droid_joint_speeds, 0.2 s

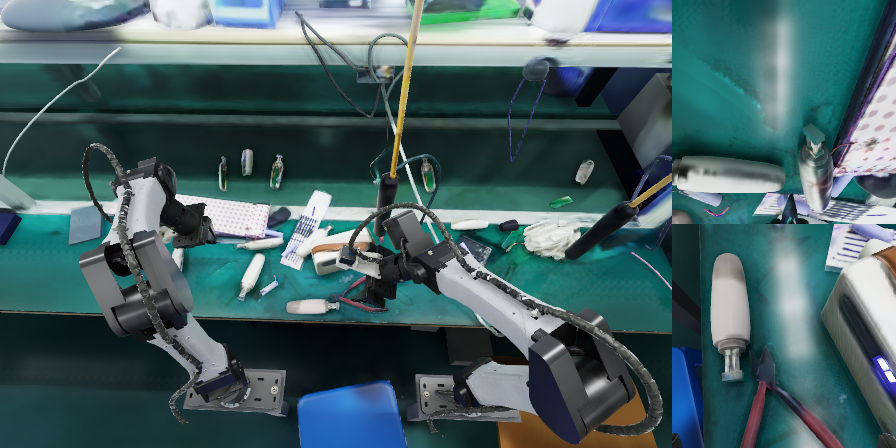R joints 32 78 46 -29 -31 -44, 220 -14 103, 9 65 -76, 99 -12 1, 87. L joints 24 102 81 -70 16 -68, 312 336 107, 10 -27 -96, 100 4 9, 8. Camera -80 12 836, 52 3 -85, 3 -100 -2

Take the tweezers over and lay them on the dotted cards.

[-0.26, 0.16, 0.07, -0.20, -0.19, -0.48, 0.07, 0.20, 0.25, 0.28, 0.06, 0.02, -0.07, 0.97]
